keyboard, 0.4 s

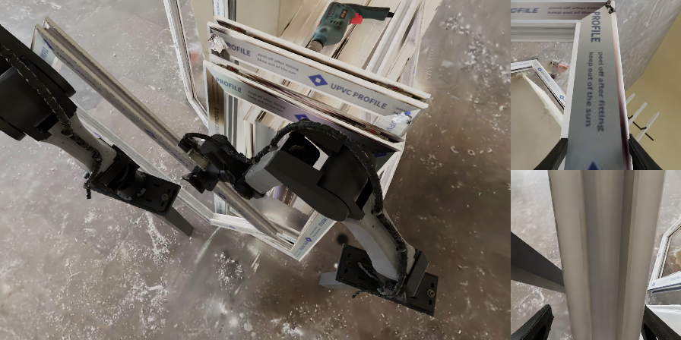R -166 732 302, -72 61 33, 48 9 87, 79. L -538 574 505, -21 60 77, -61 -70 38, 50. Camera 1285, 0 93 37, 100 0 0

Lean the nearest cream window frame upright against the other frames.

R> a20 r41 w13 i1 j3 L> d15 r10 s9 i1 j1 x42
